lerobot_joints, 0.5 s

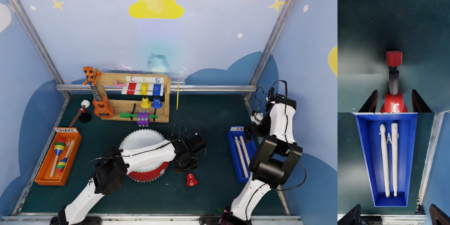R joints -26 109 100 -82 1 -27, 317 -466 155, -1 0 -100, 0 -100 0, 95. L joints -62 135 115 -55 3 -73, 233 -159 50, 8 -24 -97, 17 -95 25, 48. Camera -130 -60 893, 64 -1 -77, 0 -100 1
{"right_j1.pos": -26.2, "right_j2.pos": 109.1, "right_j3.pos": 100.0, "right_j4.pos": -81.9, "right_j5.pos": 0.5, "right_j6.pos": -26.8, "right_grip.pos": 100, "left_j1.pos": -61.8, "left_j2.pos": 134.6, "left_j3.pos": 114.5, "left_j4.pos": -55.3, "left_j5.pos": 3.3, "left_j6.pos": -73.4, "left_grip.pos": 50}

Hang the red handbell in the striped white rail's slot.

{"right_j1.pos": -26.2, "right_j2.pos": 109.1, "right_j3.pos": 100.0, "right_j4.pos": -81.9, "right_j5.pos": 0.5, "right_j6.pos": -26.8, "right_grip.pos": 100, "left_j1.pos": -62.0, "left_j2.pos": 136.2, "left_j3.pos": 112.7, "left_j4.pos": -51.0, "left_j5.pos": 3.3, "left_j6.pos": -73.5, "left_grip.pos": 50}
